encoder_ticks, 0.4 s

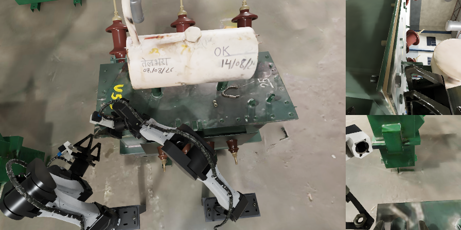R joints 45 134 90 11 -38 -18, 347 263 24, 2 90 -43, 100 -6 -7, 33. L joints 41 115 10 88 66 -76, 298 289 21, 90 -43 -12, 11 -3 99, 92. Camera 58 -22 803, 38 -2 -92, -10 -100 -1
2559,3575,3072,2173,1610,1848,33,2517,3352,2162,3044,2799,1188,92

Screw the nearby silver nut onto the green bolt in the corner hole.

2586,3575,3071,2142,1703,1842,34,2517,3352,2162,3044,2799,1188,93
